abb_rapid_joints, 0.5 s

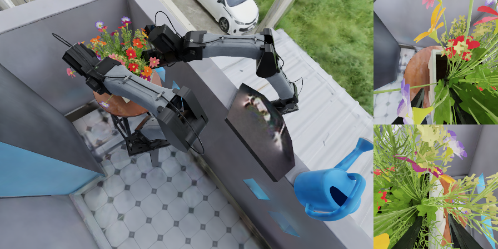R joints 66 141 128 -32 12 46, 295 264 131, 47 54 -70, 37 -84 -40, 45. L joints 38 60 43 -42 24 3, 244 414 147, 61 -3 -79, 37 -87 32, 46. Camera -199 342 769, 28 -23 -93, -30 -94 15
T_ROB_R: MoveAbsJ [65.5,140.6,127.6,-32.2,11.8,45.8], vmax, fine, tool0;
T_ROB_R: g_MoveTo 45.2;
T_ROB_L: MoveAbsJ [37.8,60.4,43.1,-42.4,23.9,2.7], vmax, fine, tool0;
T_ROB_L: g_MoveTo 45.7;

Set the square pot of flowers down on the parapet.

T_ROB_R: MoveAbsJ [65.9,141.6,127.5,-29.8,12.2,46.4], vmax, fine, tool0;
T_ROB_R: g_MoveTo 32.9;
T_ROB_L: MoveAbsJ [36.9,61.1,41.0,-40.0,22.1,1.0], vmax, fine, tool0;
T_ROB_L: g_MoveTo 33.0;
